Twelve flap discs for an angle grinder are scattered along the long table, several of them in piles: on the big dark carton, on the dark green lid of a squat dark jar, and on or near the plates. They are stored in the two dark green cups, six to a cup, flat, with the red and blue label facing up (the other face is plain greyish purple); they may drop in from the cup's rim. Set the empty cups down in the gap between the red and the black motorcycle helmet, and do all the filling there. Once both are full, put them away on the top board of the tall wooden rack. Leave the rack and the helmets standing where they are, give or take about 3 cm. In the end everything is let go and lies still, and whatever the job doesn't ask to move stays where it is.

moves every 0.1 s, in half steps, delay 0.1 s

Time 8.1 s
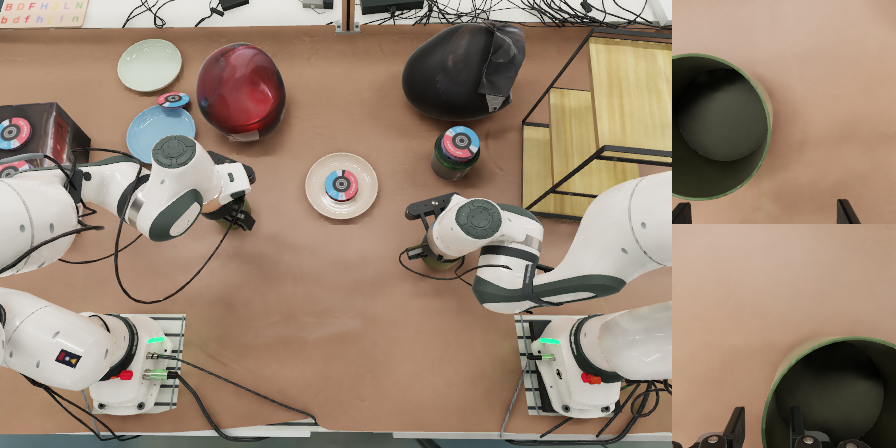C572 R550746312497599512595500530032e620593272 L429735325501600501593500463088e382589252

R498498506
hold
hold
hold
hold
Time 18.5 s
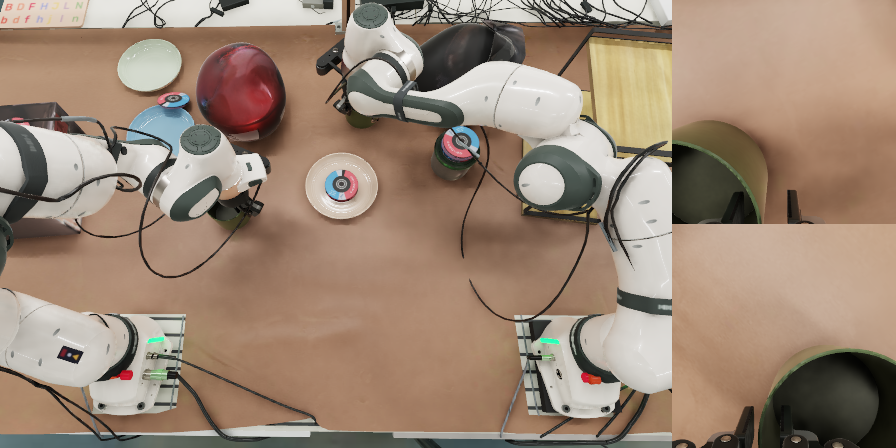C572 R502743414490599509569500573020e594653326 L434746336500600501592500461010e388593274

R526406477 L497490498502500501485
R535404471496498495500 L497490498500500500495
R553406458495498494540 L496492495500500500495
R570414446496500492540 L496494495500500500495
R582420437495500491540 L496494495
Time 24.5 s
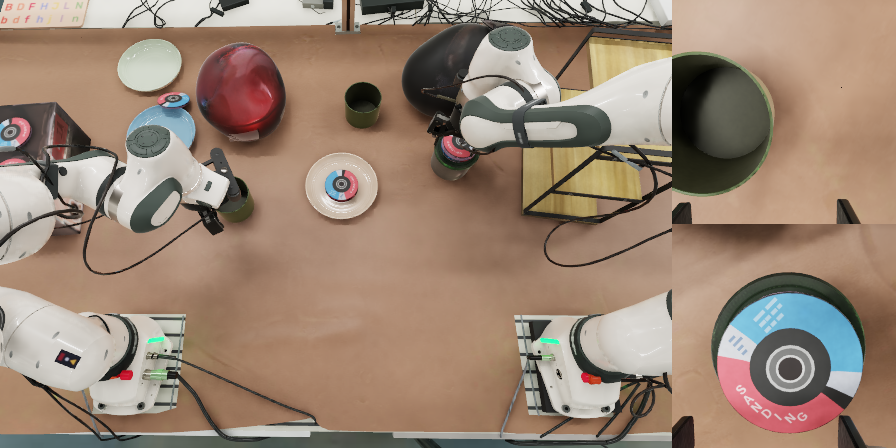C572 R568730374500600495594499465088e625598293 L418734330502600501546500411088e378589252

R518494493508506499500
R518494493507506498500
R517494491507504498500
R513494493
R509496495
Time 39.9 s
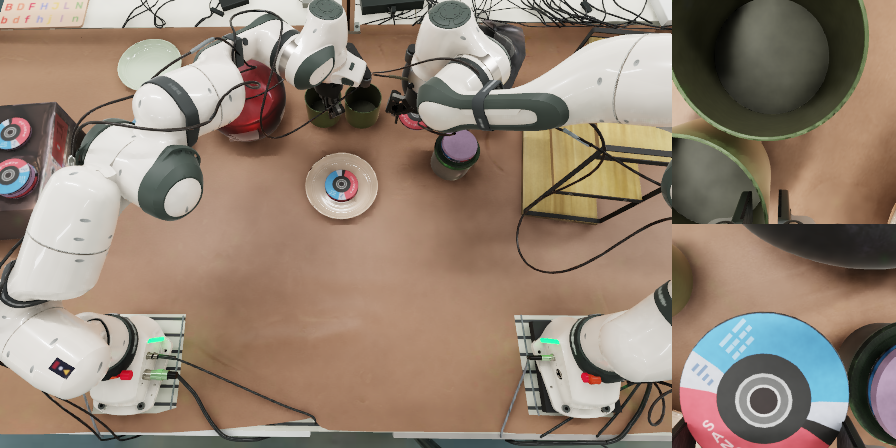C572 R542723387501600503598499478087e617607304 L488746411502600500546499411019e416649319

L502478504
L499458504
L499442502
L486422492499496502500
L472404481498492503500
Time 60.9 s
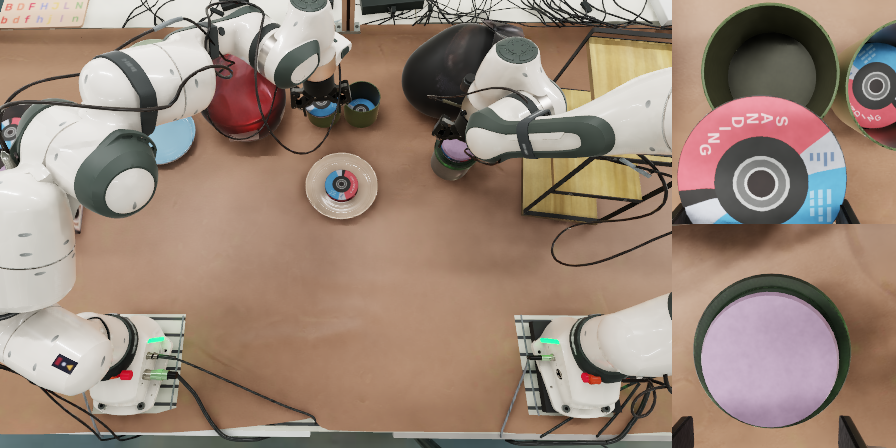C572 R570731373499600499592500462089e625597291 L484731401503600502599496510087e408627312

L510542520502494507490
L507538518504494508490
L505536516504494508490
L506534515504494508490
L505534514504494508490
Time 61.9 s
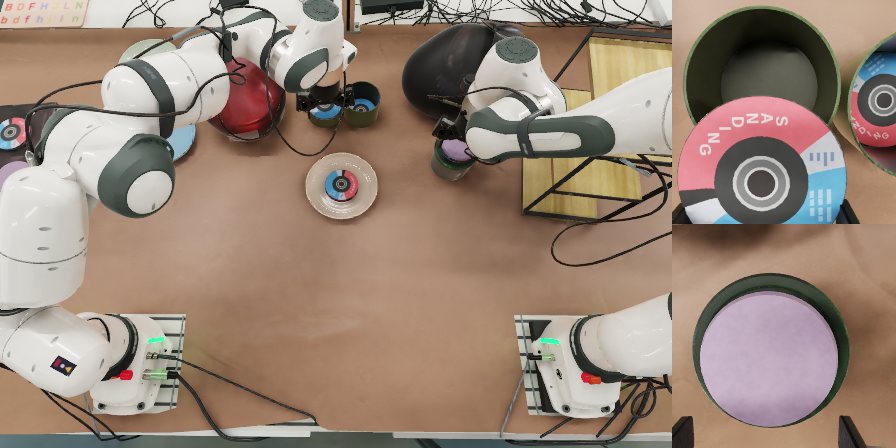C572 R570731373500600499592500462089e625597291 L486737403500600503599500513087e411634314

L496490499
L497492498
L496496495
L498496493
L498498493
L498498493
L498498493
L498498493
L498498493
L498498493
L498498493
L496498495
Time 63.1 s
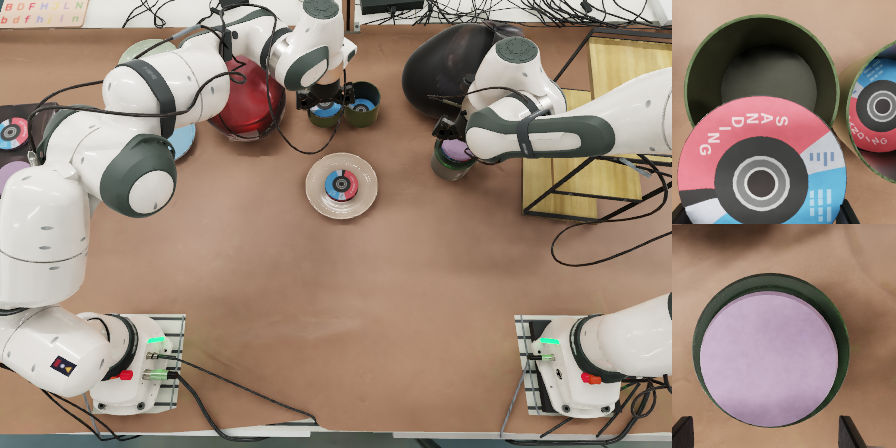C572 R570731373500600499592500462089e625597291 L485736404499600503599500513087e412634315

L498498496
hold
hold
hold
hold
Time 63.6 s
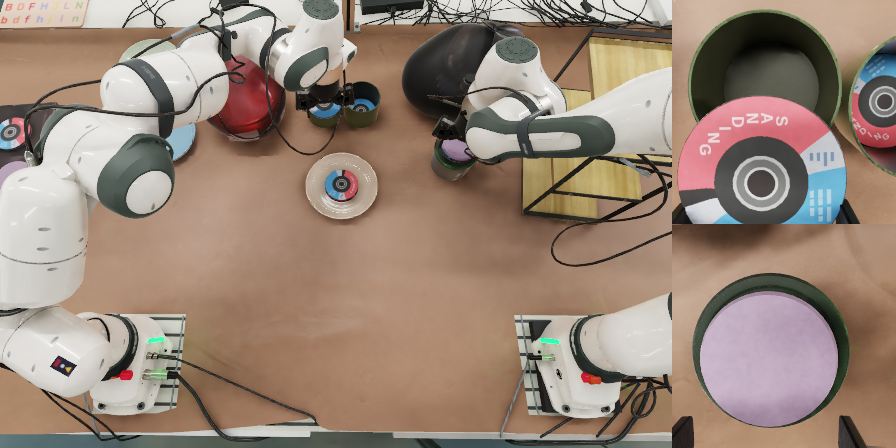C572 R571732373500600499592500461089e625598292 L485736403499600503599501513087e411634315

hold
R502518501 L497502523
R502536501 L495500542
R502544501 L493506561
R499548502 L494512576
R499540507 L501526574
R499530512 L507536566
R501520516 L513542548500506497490
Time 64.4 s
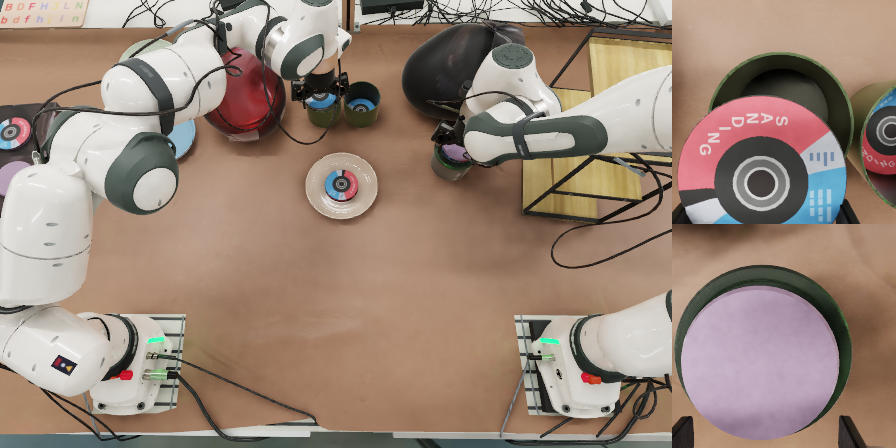C572 R571737372500600496592499461089e624599294 L482735411499600503599501516087e411638317

R501512521 L513540535500506497490
R502510524 L513534525498506499490
R502508524 L511526521
R501510521 L511522519
R498512519 L513520515501506498490
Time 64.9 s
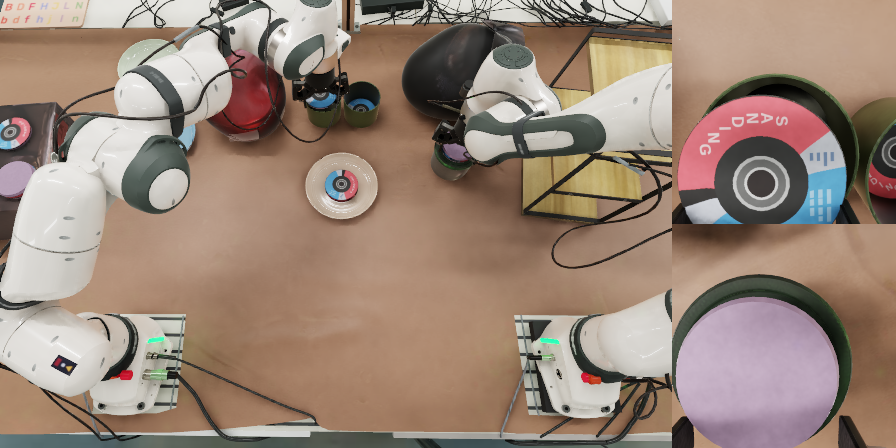C572 R572738373500600497592499460089e624600295 L482740414499600503599500516087e412644319

R498512516 L512518514501506498490
R499512514 L512516514501506498490
R500512513 L512516514501506498490
R500510513 L512516514501506498490
R500508510 L512516514501506498490
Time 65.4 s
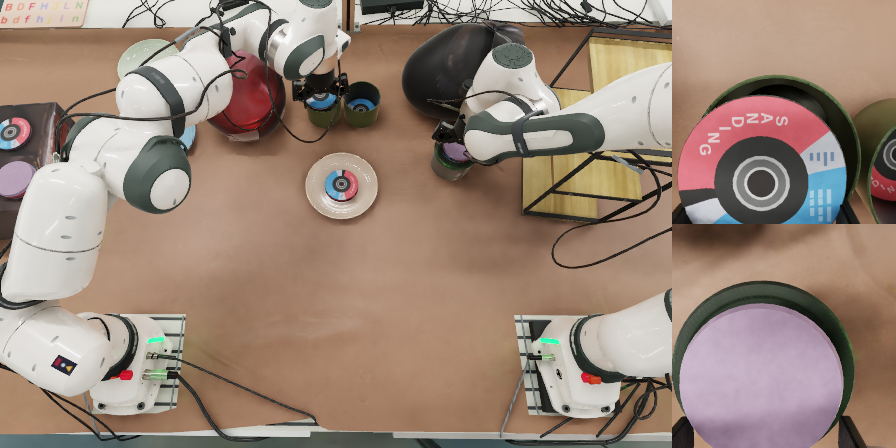C572 R572738375500600498592499461089e624600296 L482741414499600502599500516087e413645320

R499506507 L512516514501506498490
R499502504 L513512515501504498514
L512502517
L509498515
L503496510
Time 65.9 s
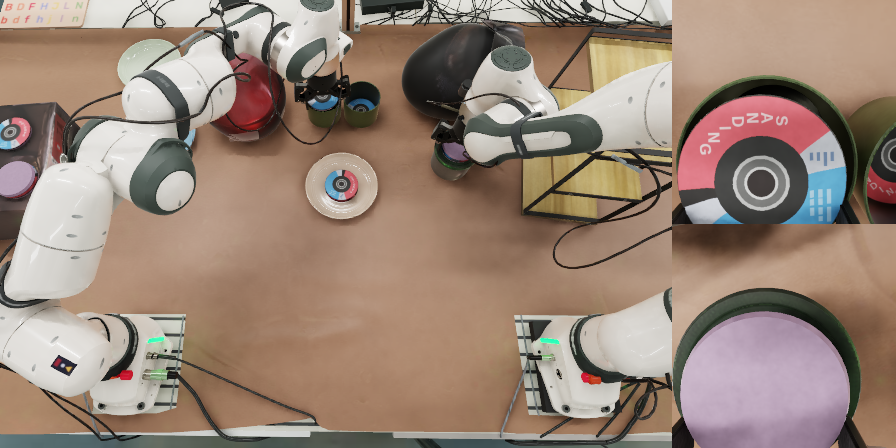C572 R572739375500600499592500462089e624601297 L483743415500600503599500513088e413648320

L501496506
L499496502
L498496499
L498496496
L498496496
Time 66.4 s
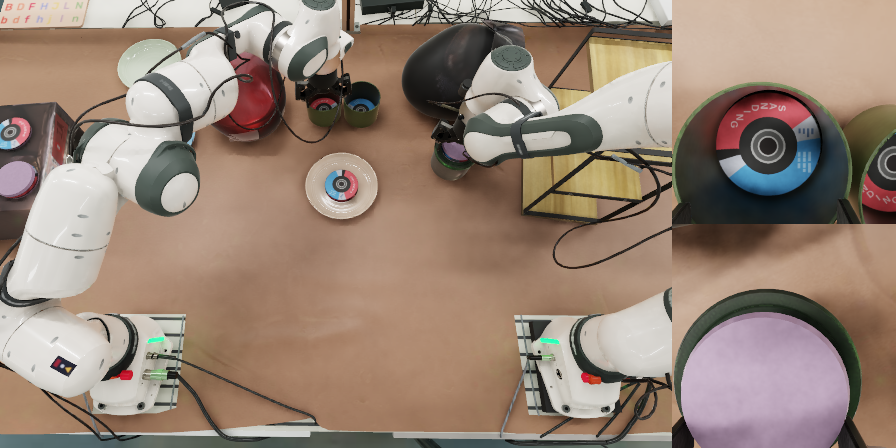C572 R572739376500600499592500461089e624601297 L484743416500600503599500513088e414650320

R501498498500502500482 L498496496
R501498498500502500482 L498496496
R501498498500500500482 L498496496
R501500498500500500484 L498496496
R500500497500500500484 L498496496
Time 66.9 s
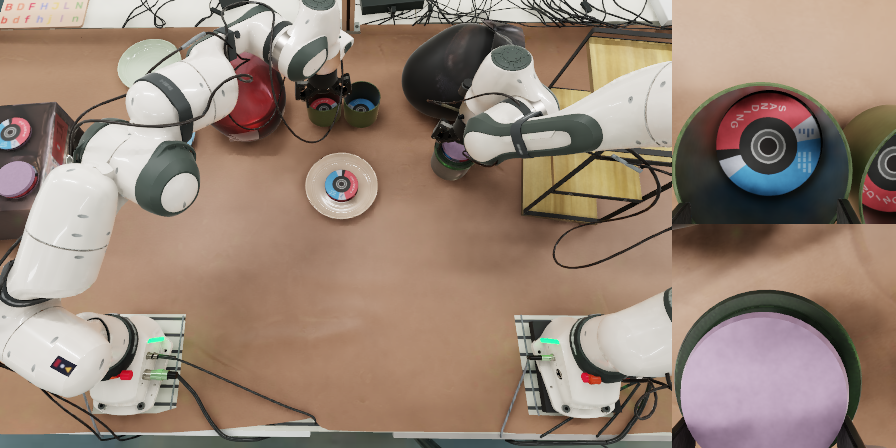C572 R572739376500600499592500461087e624601297 L484743416500600503599500513088e414650320

R500500497500500500484 L498496496
L498496496
L498496496
L498496496
L500496497
L500480487
L500464480
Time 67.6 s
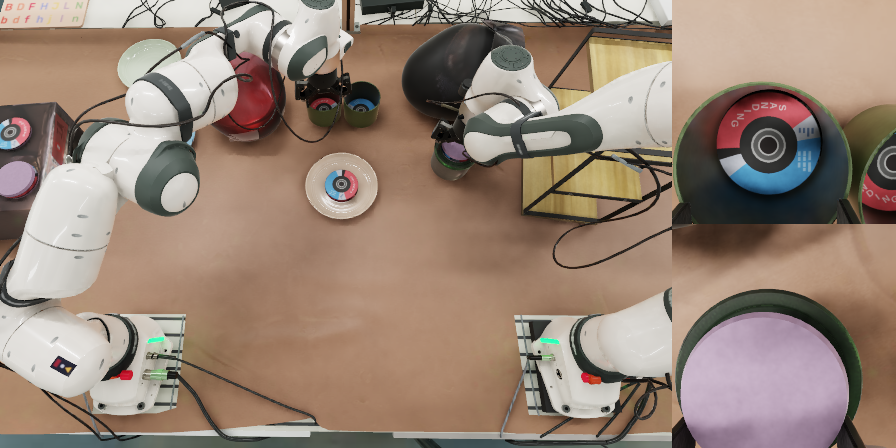C572 R571739376500600499592500461087e624600297 L484742416500600503599499514088e413647320

R501482498 L499444469497498488500
R500464497 L499428459495496474500
R494440498505494509490 L493416454492494461500
R488416499509490517490 L483410447491492453500
R475400496514484531490 L477410442491492450500
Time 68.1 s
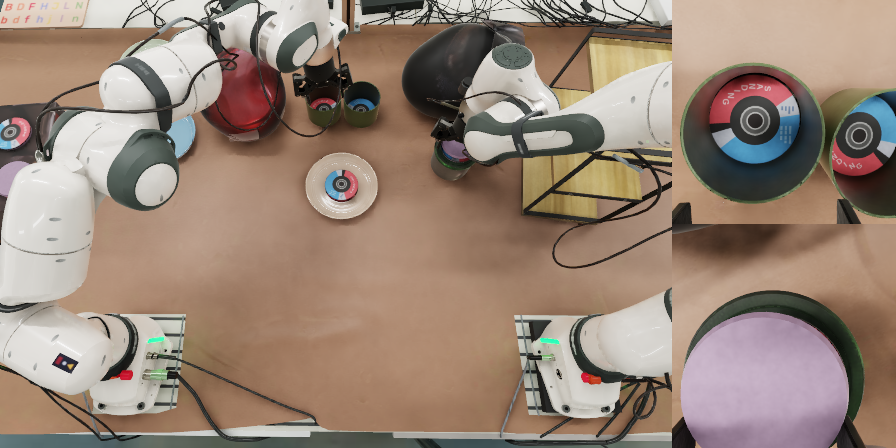C572 R569734377494600501593506463087e625599293 L485727411520598499596480518088e404633317

R468396493519480538490 L476412436492492448500
R460402489522478540490 L480412431492492448500
R451410488524476541490 L484414432491492450500
R445416490525476540490 L485414435492490451500
R441418492525476540490 L487412439495490451500
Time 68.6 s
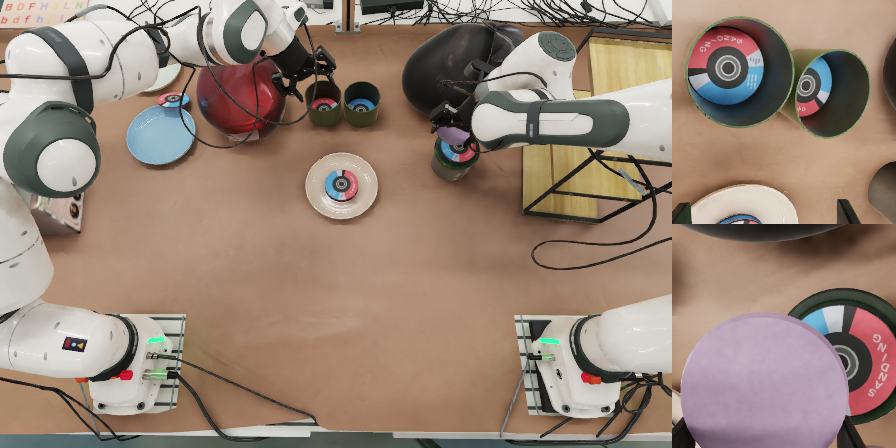C572 R559719377469595510592532476087e626594284 L482712402550586493584453526088e389617311

R438418495525478540490 L487412445495488451500
R434418497525478542490 L484410445495488451500
R433416499525478542490 L483410447496488454500
R427414499525478542490 L484410449496488454500
R422410500525476542490 L484410449494488455500
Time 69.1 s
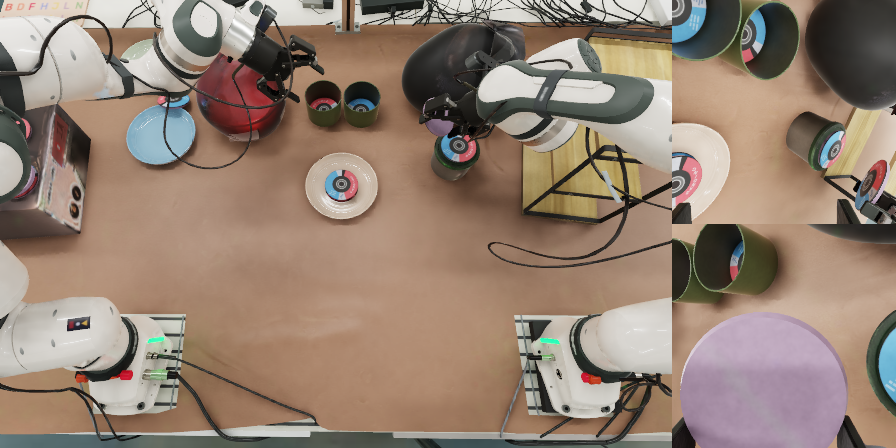C572 R548708377445582517582557493087e626593278 L480694394578562493560429535088e376607303

R414406499526476545490 L484408445494490455500
R412402500524476547490 L483408444493492454500
R412400503525476550490 L483406444493492454500
R414400504525476550490 L482408445493490454500
R414400507526476551490 L483408447493490457500
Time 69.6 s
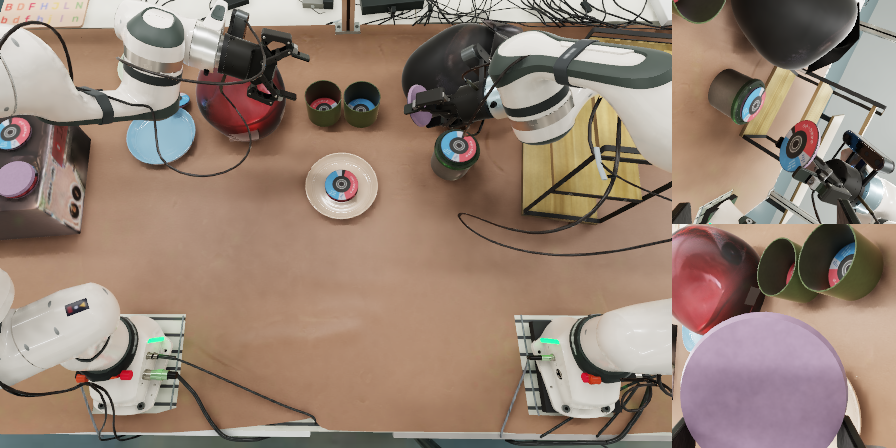C572 R532694376421559516561578515087e626593277 L477674385596528496526415545088e371599292

R416402511526476551490 L486412446493490457500
R413404514526478551490 L490414447493490457500
R413408518526478551490 L501428450494492465500
R412414523526480551490 L510442455494494475500
R411418527526480551490 L537466468497498488500
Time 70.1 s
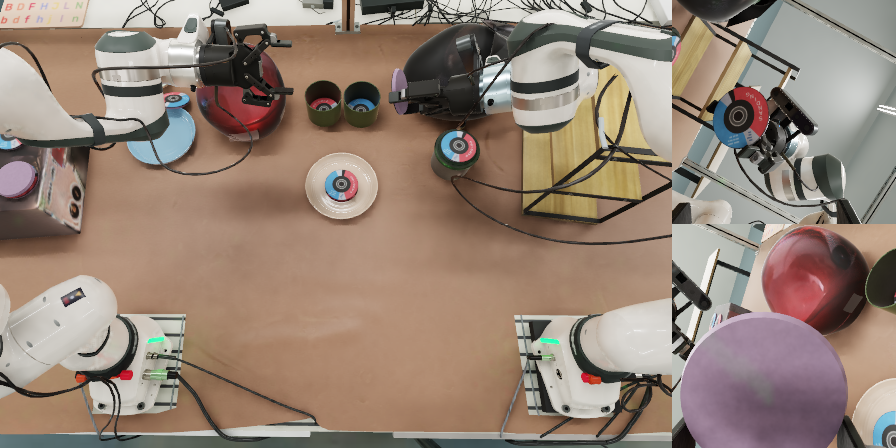C572 R520680374407536510538587532087e626593280 L476659378600501501500413550088e372596284

R411418530525480552490 L560484478
R414426529524482551490 L578492484
R421434533522484547490 L583498494
R431446533519488540490 L581498500
R441458530514494531490 L572494508
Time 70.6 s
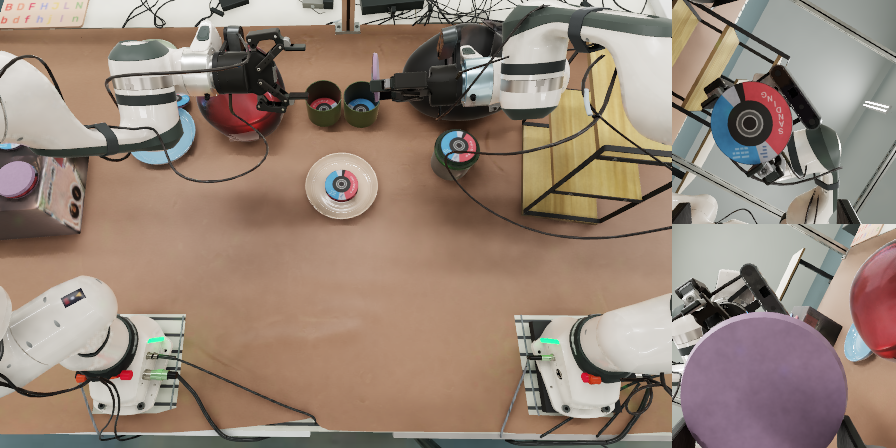C572 R507670375401511499509589546087e625597290 L487658374600501501500413550088e375595283

R449464526512498524490 L561490512
R456468521509500517490 L552490515
R461468518508502516490 L545490517
R465470516507502513490 L542492517
R469474517507502513490 L538492517
